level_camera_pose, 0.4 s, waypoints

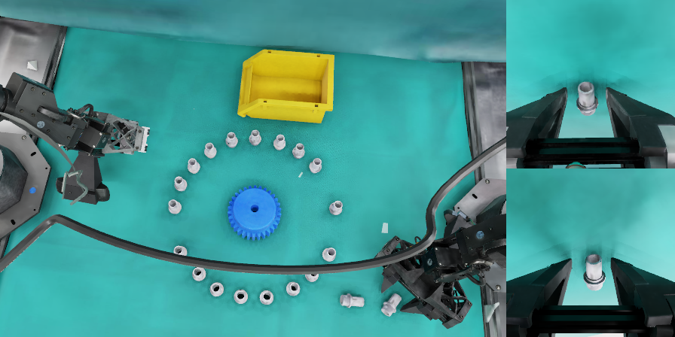R 257 784 63, -22 95 -22, 71 0 -71, 38. L -247 784 369, 8 92 39, -98 0 18, 38. Camera 801, 1 93 36, 100 -1 0
R564696266478595478571500429038 L438696342508592539402500518038

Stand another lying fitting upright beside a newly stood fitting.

R565697266478595478571500430038 L438697342508592539402500519038
